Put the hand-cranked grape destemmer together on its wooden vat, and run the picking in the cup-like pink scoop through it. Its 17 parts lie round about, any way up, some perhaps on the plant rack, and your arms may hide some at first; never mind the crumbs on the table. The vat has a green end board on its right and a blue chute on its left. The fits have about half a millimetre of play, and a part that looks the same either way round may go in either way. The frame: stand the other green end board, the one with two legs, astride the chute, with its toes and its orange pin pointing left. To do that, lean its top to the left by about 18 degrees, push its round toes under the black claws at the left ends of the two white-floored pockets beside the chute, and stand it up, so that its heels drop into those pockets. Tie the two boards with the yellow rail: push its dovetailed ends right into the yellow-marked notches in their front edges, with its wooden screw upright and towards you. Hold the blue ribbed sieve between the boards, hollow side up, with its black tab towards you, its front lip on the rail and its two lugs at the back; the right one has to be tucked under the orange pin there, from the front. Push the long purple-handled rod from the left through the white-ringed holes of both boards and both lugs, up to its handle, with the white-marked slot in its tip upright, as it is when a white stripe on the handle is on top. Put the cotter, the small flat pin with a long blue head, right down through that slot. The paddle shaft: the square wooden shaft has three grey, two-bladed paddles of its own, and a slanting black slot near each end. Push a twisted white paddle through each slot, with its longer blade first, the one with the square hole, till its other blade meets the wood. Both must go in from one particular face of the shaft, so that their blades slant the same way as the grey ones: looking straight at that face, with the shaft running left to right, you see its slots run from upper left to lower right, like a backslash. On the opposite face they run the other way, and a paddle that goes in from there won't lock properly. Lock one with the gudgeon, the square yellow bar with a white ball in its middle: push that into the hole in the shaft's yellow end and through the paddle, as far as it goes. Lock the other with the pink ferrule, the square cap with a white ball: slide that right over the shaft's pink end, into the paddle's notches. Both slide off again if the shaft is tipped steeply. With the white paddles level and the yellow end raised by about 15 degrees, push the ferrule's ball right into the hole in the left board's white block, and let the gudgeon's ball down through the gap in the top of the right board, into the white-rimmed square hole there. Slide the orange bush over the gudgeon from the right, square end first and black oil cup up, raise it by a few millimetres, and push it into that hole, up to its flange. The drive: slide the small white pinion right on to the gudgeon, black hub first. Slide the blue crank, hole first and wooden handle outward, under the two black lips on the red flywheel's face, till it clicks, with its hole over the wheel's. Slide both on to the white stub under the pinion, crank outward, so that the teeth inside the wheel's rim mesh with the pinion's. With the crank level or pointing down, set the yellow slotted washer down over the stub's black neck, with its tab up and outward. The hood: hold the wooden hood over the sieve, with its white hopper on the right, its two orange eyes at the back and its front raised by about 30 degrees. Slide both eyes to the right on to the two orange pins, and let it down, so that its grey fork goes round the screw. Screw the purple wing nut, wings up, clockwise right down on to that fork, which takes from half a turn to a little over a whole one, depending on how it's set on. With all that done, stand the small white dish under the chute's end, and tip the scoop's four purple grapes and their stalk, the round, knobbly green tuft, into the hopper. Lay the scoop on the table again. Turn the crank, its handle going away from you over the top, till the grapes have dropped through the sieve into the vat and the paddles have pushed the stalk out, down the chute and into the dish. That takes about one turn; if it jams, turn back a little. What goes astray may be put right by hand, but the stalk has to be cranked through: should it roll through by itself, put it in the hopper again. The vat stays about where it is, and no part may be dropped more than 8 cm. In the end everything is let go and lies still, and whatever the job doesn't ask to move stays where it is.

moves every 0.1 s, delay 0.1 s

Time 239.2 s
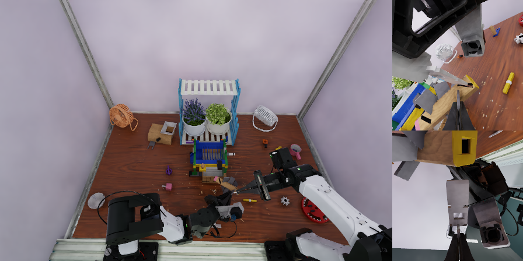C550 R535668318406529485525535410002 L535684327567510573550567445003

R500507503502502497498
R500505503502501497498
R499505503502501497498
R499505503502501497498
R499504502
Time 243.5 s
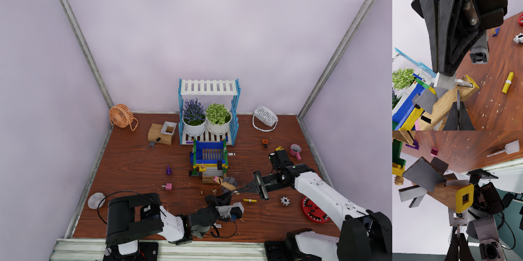C550 R537676322406531487524533409002 L535685327567511573550567444003

R502508503
R502509503
R502508503
R503509503
R503509503
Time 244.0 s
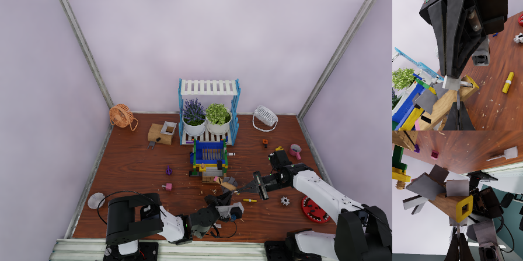C550 R538679323406531487524533409002 L535685327567511573550567444003

R502508502
R502509503
R503509503
R503509503
R502508502
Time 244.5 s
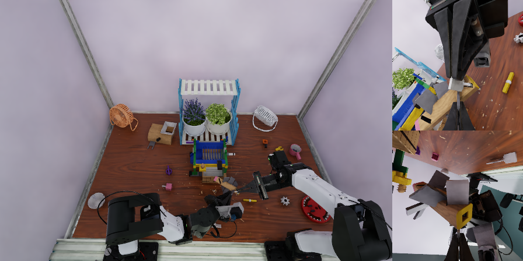C550 R538681324406530487524534409002 L535685327567511573550567445003

R502507502
R502506502
R502506502
R502506502
R502506502
R502506502
R502505502
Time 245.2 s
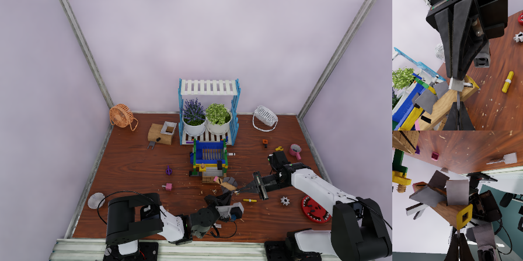C550 R539681324405530486524534409002 L535685327567511573549567444003

R502505502
R500500500500500500498
R500500500
hold
hold
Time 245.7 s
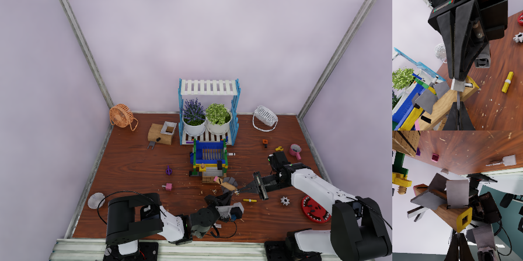C550 R539682324406530487524534409002 L535685327567511573549567444003

R499499499500500500514
R499499499500500500509
R499498499500500501505
R498496498
R498496497 L500503499
R498496497 L500503499
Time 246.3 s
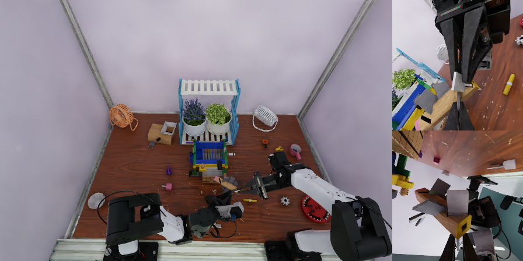C550 R539683325406531488523535409010 L535684328567510573551566445003

R498496497 L499503500
R499495498 L499503500
R499495499 L500503500
R499496499 L500503499
R499497499 L500503499
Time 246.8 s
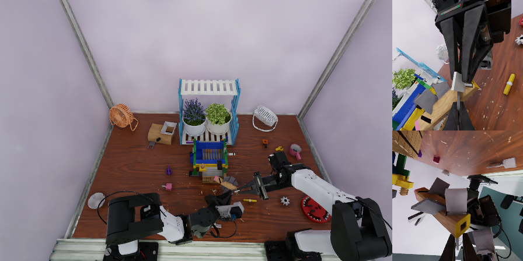C550 R539682325406531488523535409010 L535684328567510573551566445003

R500498500 L500502500
hold
hold
hold
hold
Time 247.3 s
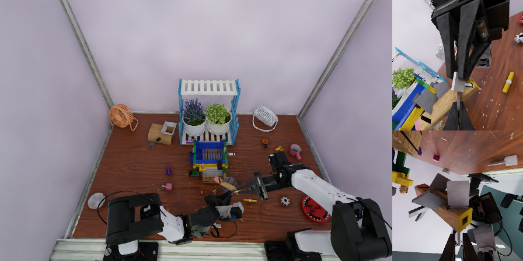C550 R539682325405530488523535409010 L535685328567511573550567445003

hold
R506498501 L492495499500498500498
R512496502 L485491499500496500498
R522495504503496499500 L463480504500488499498
R530496503508491498500 L446473509500481499498
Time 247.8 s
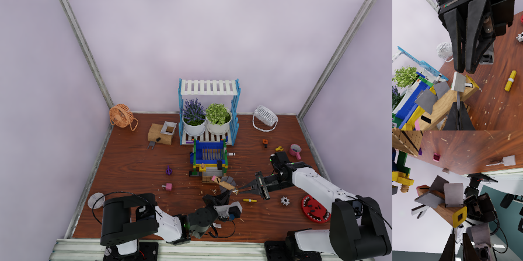C550 R541681325405530488523536409010 L532682328565510575551567446003

R526504497517480497500 L430469512499475500498
R519511486526471495500 L423470515498471502498
R513516482532464494500 L421476517497470505498
R513518483535462494500 L422485518496470509498
R514520486536461493505 L437497529496474512498
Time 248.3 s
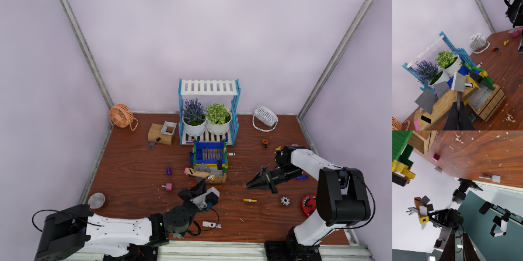C550 R549683329410536477541557429010 L505662332542504591572560464003

R516522488535461493505 L450501539496478513498
R517523490535461492505 L476505556497485511498
R517524492535462492500 L497505564498493507498
R518525493535462492500 L517505570500501504498
R518526496536462492500 L528502571502506501498
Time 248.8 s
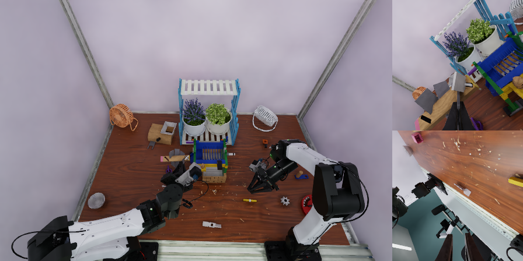C550 R553690328425555463564575484016 L487664352512512599572567483003

R519525500538462492500 L528491556504508497498
R519524502540463492500 L526481542506508495498
R519524502540463492505 L520479522507508495498
R520525502539464492505 L514484511505506496498
R519526504538464492500 L510490506504504498498
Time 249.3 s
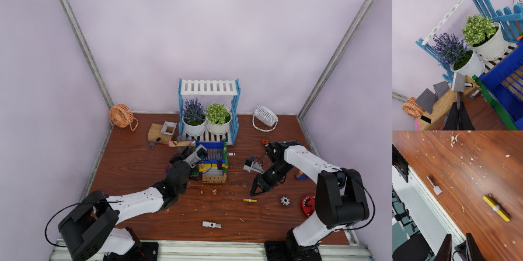C550 R556696329443574465562567540019 L492667370514514598571567480003

R519526507539464492500 L508492505503503499498
R519525509539464492500 L506493505503502499498
R518524511540464492500 L506494505
R517522512540465492505 L505494505
R516521513539467492505 L503495503
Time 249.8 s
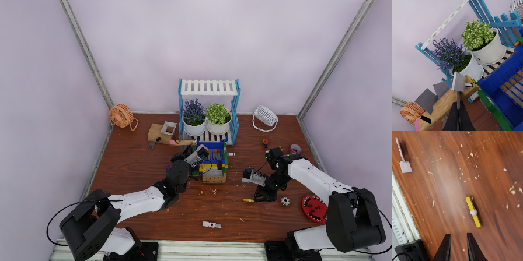C550 R561703328458589482536535586021 L494666371518512598572567479003

R514516514532474493500 L501496502
R512512516525480493500
R509508515516488494500
R507506511510494495500
R506504507506497496500
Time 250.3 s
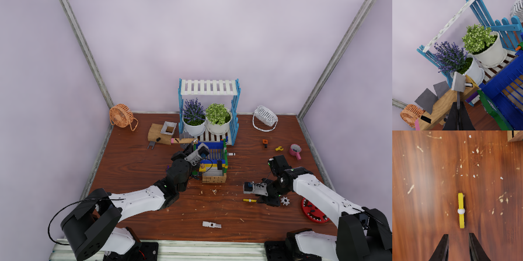C550 R564708331464593503506499600025 L495664372518510598572566480003

R506503505504499496500
R506503504503500496500
R506503503502501496500
R505503502501501497500
R504502501
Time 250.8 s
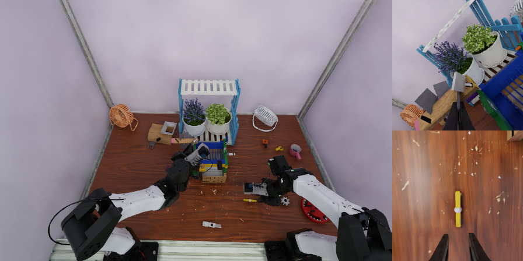C550 R564709331466594505504496600025 L495664372518510598572566480003

R502501500
hold
hold
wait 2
R496505499
R493510499499499501500
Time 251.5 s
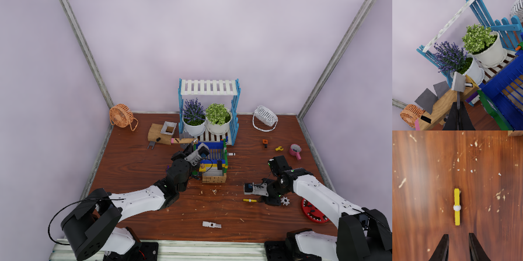C550 R565709332467594506504495600025 L495664372518510598572566480003

R494509499
R494511501
R494511502
R494512501
R494509501
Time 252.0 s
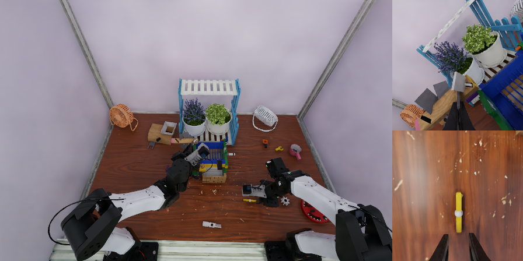C550 R564713331467594505503495600025 L495664372518510598572566480003

R494508502
R495509502
R495510501
R496509500
R496507501
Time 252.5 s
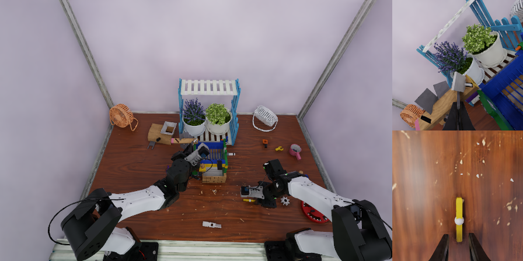C550 R562716331466594505503495600025 L495664372518510598572566480003

R497505501
R498504500
R498503499
R498503499
R499502499
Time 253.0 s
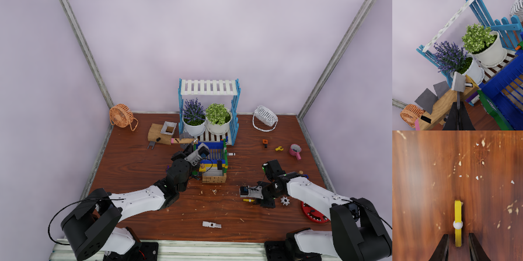C550 R562717332466594506503495600025 L495664372518510598572567480003

hold
hold
hold
R500500500500500501474
R500500500500500501474
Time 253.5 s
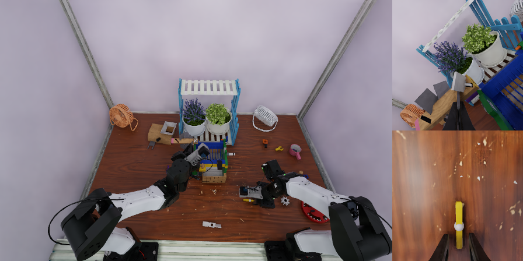C550 R562717332466594505504496600025 L495664372518510598572567480003

R500500500500500501492
R500500500500500501494
R499500500500499501494
R499500499500499501494
hold
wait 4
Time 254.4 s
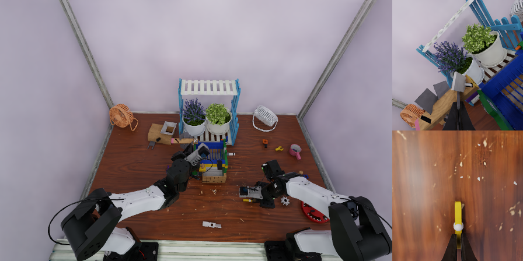C550 R561717332466594505503496600006 L495664372518510598572567480003

hold
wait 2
R501494500
R501487500
R498470499496504502494 L505496493499504501498
R496453499493507504494 L511492487499508501498
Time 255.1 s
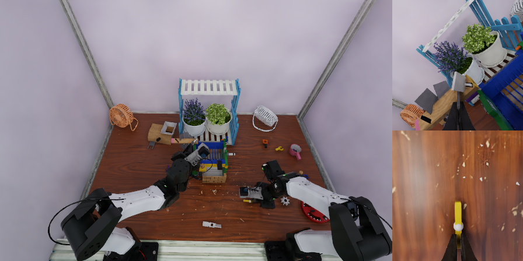C550 R562716331466594503503497600006 L495665372518510598572567480003

R488435496484513509494 L521480473499519501498
R483429486474519513494 L529467460499528500498
R480428475465522515494 L538466448499537501498
R479431467459524516494 L544474443498542503498
R479439464455525517494 L547501440497545506498
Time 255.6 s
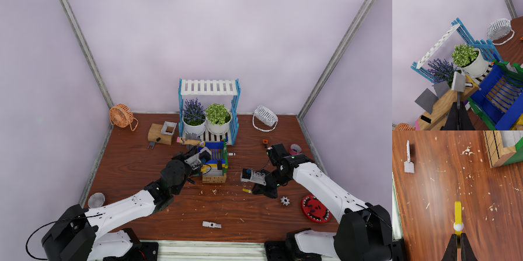C550 R556693332453588494518517597006 L502654361542510590566565462003

R478444465455525518494 L549523439496546508498
R476455467455526518494 L546539439497544508498
R475462471457526518494 L542547439497543507498
R474469474458525519494 L533540450499535505498
R473475476458525519494 L525526461501527502498
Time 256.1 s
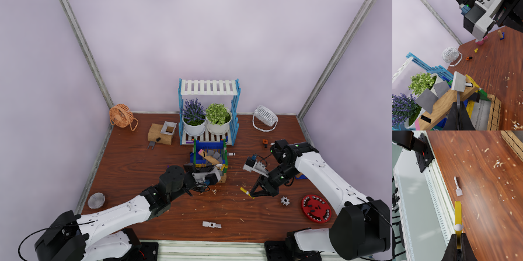C550 R549678322431567472534564568006 L518663342579520558534564431003

R473480484462523517494 L515507473503517498498
R473480493468521515494 L508498482504511497498
R475481507481514511494 L504497488504507498498
R478484515490508508494 L502500491504505499498
R485488515495504505494 L501502492503504500498
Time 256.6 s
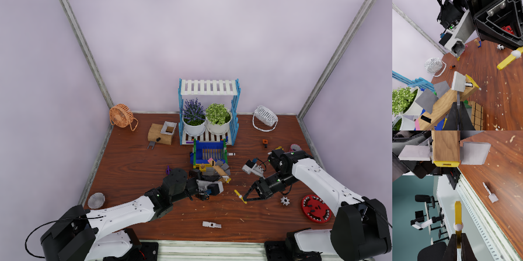C550 R542675316415543469535589529006 L522667335588520544523563426003

R490490512498503503494 L501502493503503500498
R494490507 L500502494502502500498
R495490504 L500501495
R496491503 L500499498
R497491502 L500498499
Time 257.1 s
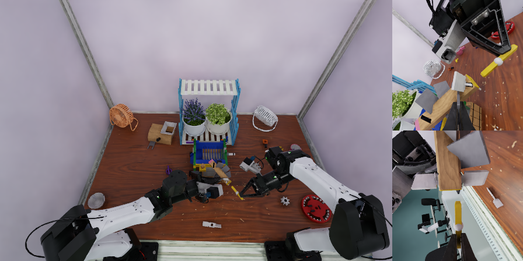C550 R539674319413539471534592522006 L523668333589520542520564426003

R497492502 L500497500
R498494501
R499496499
R500498500
hold
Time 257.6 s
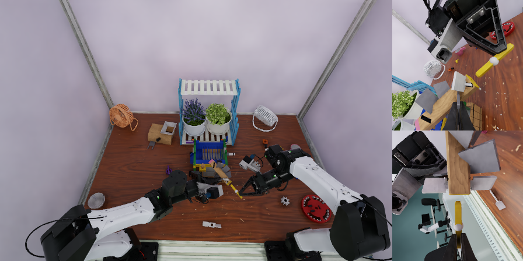C550 R538672320412538471532592523006 L523668333589519541520565427003

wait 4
R500501501
R499502502
R498502502
R497503503
R497502503
R498502503
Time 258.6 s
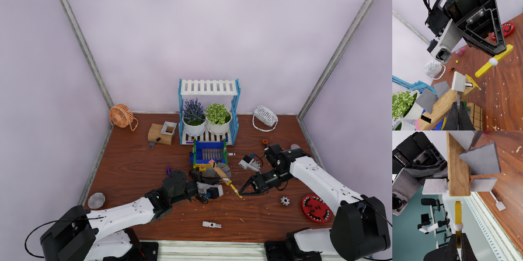C550 R537672320412538471532592524006 L523667333589519542521565427003

R499502503
R499502502
R499503502
R499503502
R499503502
R499502501
hold
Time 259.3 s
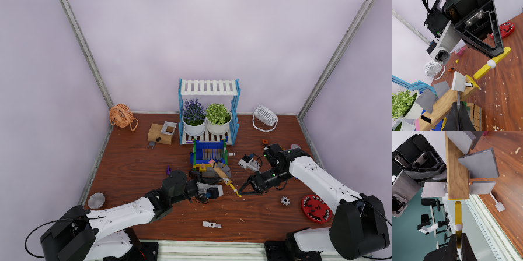C550 R537672321412538471532592524006 L523667333589519541520565427003

hold
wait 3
R499501500
R498501502
R498501503
R498501503
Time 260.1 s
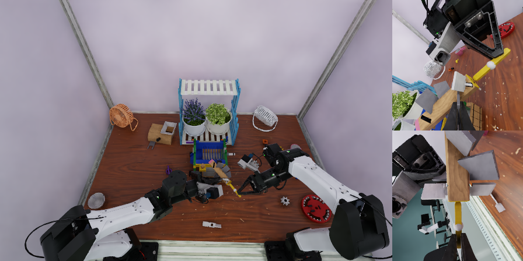C550 R536673321412538471532592524006 L523667333589519541520565427003

R498500504
R498499503
R498499503
R499498503
R499498502
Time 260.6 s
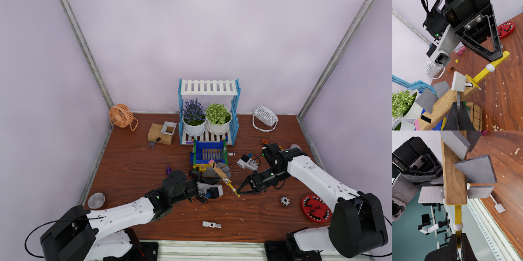C550 R536673322412538471532592523006 L523667333589519542520565427003

R499498502
R499498502
R499498502
hold
hold
hold
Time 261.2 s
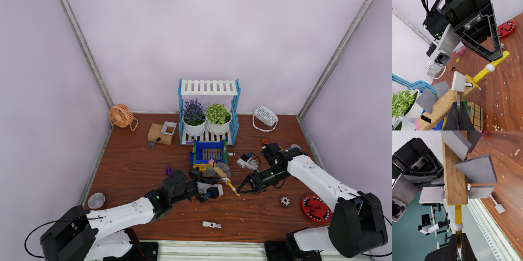C550 R536673322412538471532592523006 L523667333589519542521565427003

hold
R501500501
R502499501
R502499501
R502499501
R500499501
R499499502
R499499502
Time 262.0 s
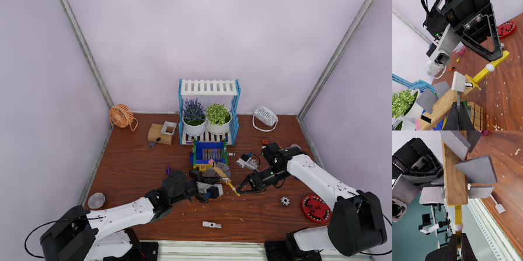C550 R536673322412538471532592523006 L523667333588519543521565427003

R499499502
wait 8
L501501498
L501501498
hold
hold
hold
R501500501
R502499501
R502499501
R502499501
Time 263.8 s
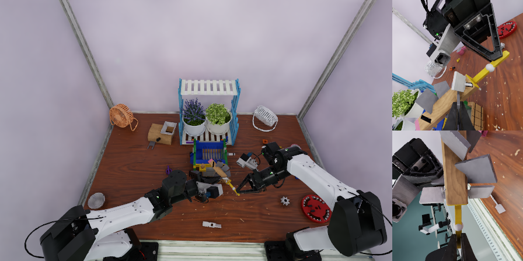C550 R536672322412538471533592523006 L522667334588519543521565427003

R500500502
R499500502 L500502498
R499500502 L500502499
R499500502 L500501498
R499500502 L500501498
R499500502 L500501498
R499500502 L500501498
R499500502 L501501498
R499500502 L500501498
R499500502 L500502498
R499500502 L500501498
R499500502 L500502498
R500500503 L500502498
R501500503 L500502498
R501500502 L501501498
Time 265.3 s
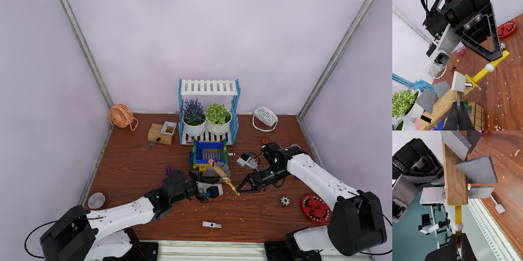C550 R536672323412539471532592524006 L523667333589518542521565427003

R503501498 L500502500
R504502498 L497504503
R505502498497502499494 L497504504
R503502498497501499494 L497504504
R501502498497501499494 L497504504
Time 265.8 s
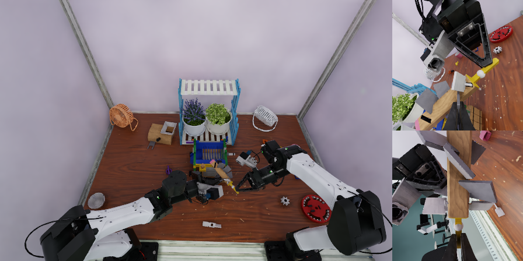C550 R535671324412538471531591526006 L523666332590518540520565427003

R501502498497501499494 L497504504
R502502498496501499494 L497504504
R502502497496501499494 L497504504
R503502497496501499494 L498504503
R503502497496501499494 L498504502
R503502496495501499494 L499504501
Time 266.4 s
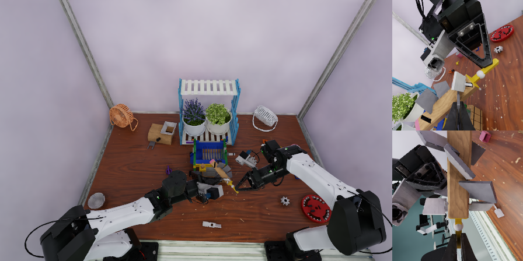C550 R535671324412538472531591527006 L523666332590518541520565427003

R503502497496501499494 L499504501
R502502497496501499494 L499504500
R502502496496500499494 L499503500
R502502496496500499494 L499503500
R502502496497500499494 L499503500
R501501498
hold
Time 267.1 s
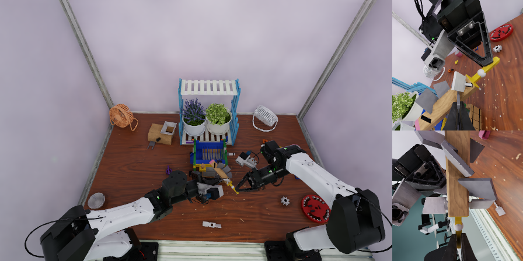C550 R535672324412538471531592524006 L523667332590519540520565426003

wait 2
R499501501
R498501503
R496501505
R495501508
R494500510
R494500512
R494499511
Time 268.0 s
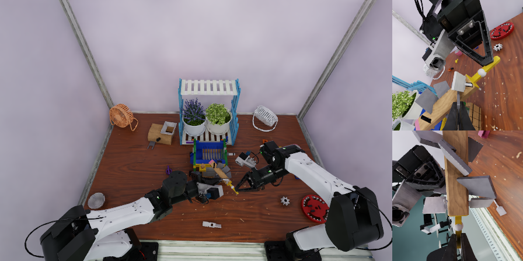C550 R535673324412537470531593521006 L523668333589520542520565426003

R494498511503501500494 L501497499
R495498510504500500494 L501497499
R496498509504500500494 L501497499
R496498509504500500494 L501497499
R496498508504500500494 L501497499
